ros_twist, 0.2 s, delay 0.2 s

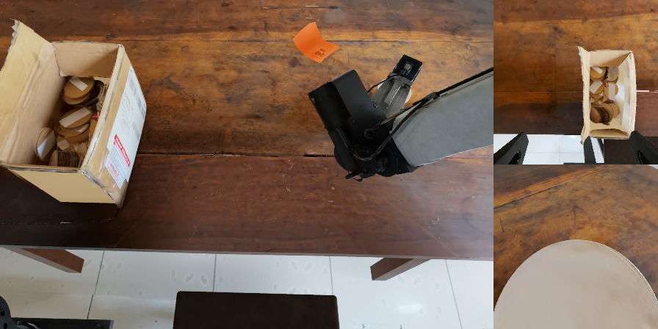R 380 -203 13, 71 -47 -53, -55 -83 0, 66. L 279 357 313, 46 1 -89, 1 -100 -1, 94. Camera 19 18 503, 47 2 -88, 3 -100 -1

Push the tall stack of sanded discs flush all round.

right_twist: {linear: {x: 0.000, y: 0.000, z: 0.000}, angular: {x: 0.01, y: 0.00, z: -0.01}}
right_gripper: {position: 0.095}
left_twist: {linear: {x: 0.000, y: 0.000, z: 0.000}, angular: {x: 0.00, y: 0.00, z: 0.00}}
left_gripper: {position: 0.095}
